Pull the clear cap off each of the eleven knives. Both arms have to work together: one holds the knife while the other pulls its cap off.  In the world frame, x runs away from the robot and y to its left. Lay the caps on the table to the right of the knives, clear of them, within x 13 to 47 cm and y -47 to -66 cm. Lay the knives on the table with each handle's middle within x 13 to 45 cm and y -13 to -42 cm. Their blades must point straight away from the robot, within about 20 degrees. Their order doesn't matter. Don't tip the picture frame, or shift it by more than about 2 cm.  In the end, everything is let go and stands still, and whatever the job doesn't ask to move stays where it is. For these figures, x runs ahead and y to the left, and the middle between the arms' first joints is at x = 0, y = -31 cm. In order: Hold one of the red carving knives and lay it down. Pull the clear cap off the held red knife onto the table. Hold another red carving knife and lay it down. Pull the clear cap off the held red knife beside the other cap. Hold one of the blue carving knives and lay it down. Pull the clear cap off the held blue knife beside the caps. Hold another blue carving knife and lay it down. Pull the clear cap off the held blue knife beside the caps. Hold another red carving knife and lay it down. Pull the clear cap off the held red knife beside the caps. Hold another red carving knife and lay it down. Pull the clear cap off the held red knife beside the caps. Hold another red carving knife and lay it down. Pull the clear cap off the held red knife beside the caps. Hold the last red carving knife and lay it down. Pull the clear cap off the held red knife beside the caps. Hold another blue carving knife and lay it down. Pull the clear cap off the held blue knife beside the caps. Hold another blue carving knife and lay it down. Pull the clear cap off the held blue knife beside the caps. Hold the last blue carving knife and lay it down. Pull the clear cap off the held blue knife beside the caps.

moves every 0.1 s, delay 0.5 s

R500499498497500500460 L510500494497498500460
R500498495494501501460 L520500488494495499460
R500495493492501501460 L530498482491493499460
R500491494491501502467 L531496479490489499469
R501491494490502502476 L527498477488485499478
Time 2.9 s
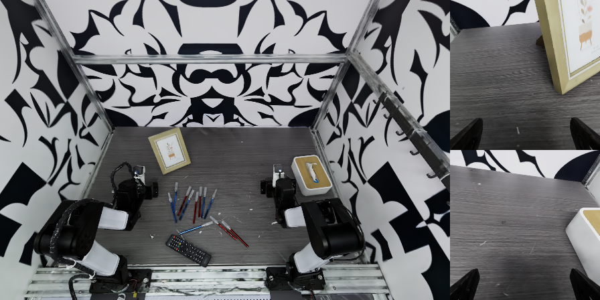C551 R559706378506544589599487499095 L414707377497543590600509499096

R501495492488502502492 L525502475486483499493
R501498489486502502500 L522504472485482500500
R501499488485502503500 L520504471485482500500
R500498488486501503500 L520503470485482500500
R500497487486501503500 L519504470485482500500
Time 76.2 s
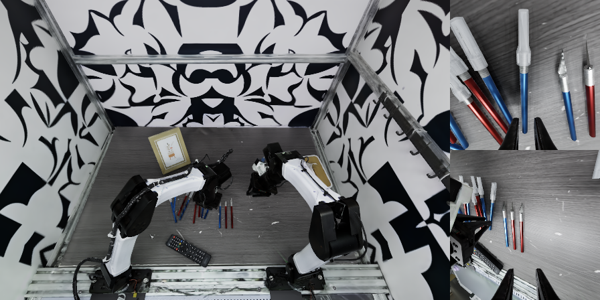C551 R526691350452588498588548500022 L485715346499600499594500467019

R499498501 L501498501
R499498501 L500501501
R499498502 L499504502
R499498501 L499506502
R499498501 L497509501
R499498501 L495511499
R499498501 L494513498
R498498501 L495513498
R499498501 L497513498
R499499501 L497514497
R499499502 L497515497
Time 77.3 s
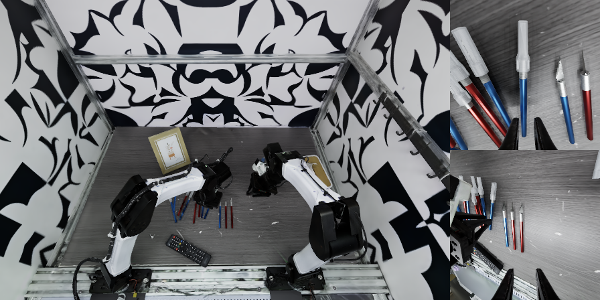C551 R526691350452588498588548500022 L485715347501600500594499467019

R499499502 L496517497
R499499502 L496517497
R500499501 L496519496498502502500
R500499501 L496520496498502502500
L495520496498501503500
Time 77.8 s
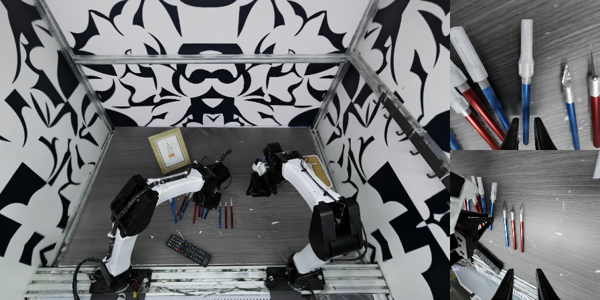C551 R526691350452588498588548500022 L485717348502600501594499467019

L495518495498501503500
L496515496498501503500
L500500500500500500500
hold
hold
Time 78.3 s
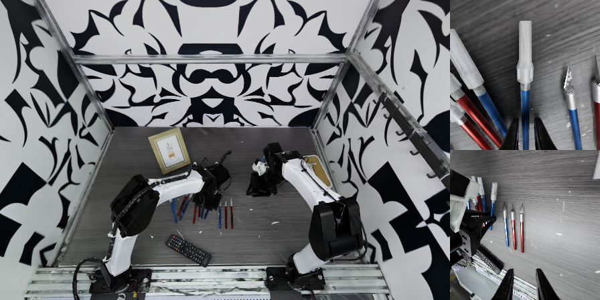C551 R526691350452588498588548500022 L485719348503600502594498467019

hold
R499499501500500500524 L501501500500500500481
R499499501500500500524 L501501501500500500481
R500499501500500500513 L500501500500500500493
L500501500500500500494
L500501500500500500494
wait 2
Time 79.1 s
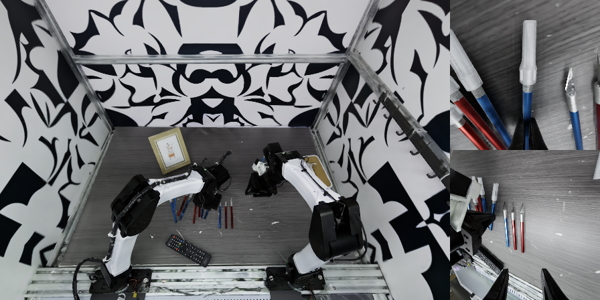C551 R526691350452588498588548500039 L485720348503600502594498466007

hold
L500491500
L500481499499500501494
L500466498498499500494
L499455495497498499494
L496454492496498499494
L494464483494494492494
L494476477492490486494
R488502500500500503500 L494486471491487481494
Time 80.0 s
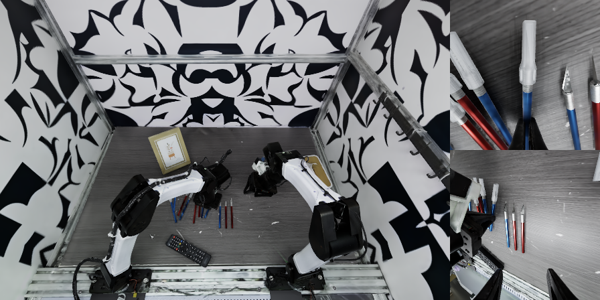C551 R526691350452588498588548500046 L486718349503600502594498466007

R477504499500500507500 L499491472491486477494
R464506498500501510500 L506492477493487476494
R455510496499500513500 L511491482495488476494
R456510495498501513500 L514490487497490477494
R455509498499502514500 L513490487498490478494
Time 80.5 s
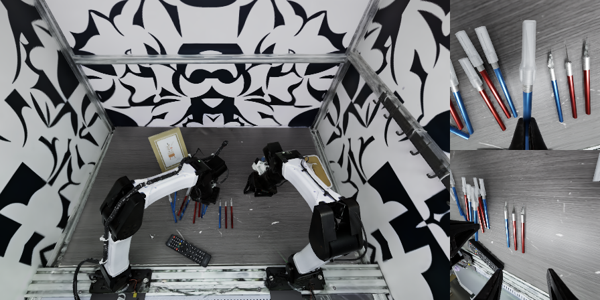C551 R526691350452588499588548500046 L483706346509600499596491472007

R454510500499502515500 L512490487498491478494
R452511499499502515500 L511490487499491479494
R452513500498502514500 L511489490499492480494
R452515501498502513500 L511489492500492482494
R454516502499502512500 L511489494500493483494
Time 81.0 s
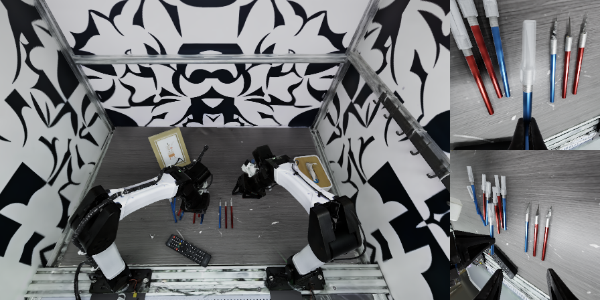C551 R513692349441581498581559502046 L481706337531595495594469488007

R467513503499503509500 L510490496500496487494
R474514503500503507500 L510491499500498490494
R478515504500503504500 L509492501500499492494
R479518501500501503500 L507493499500500494494
R482520500 L505495498499500495494
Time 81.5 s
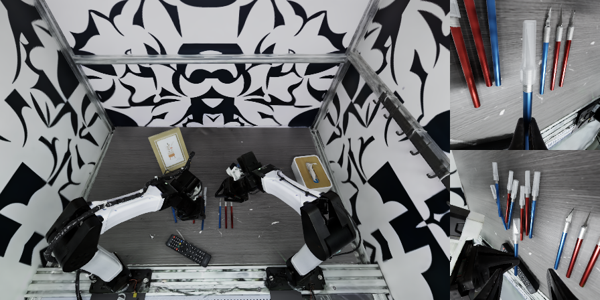C551 R495695348429571497571571501046 L481705332548588499588452499007

R487518500 L504495497499501496494
R491515500 L504495497499501496494
R493515500 L504495497499501496494
R494516499 L504495497499501496494
R494518499 L504495497500501496494
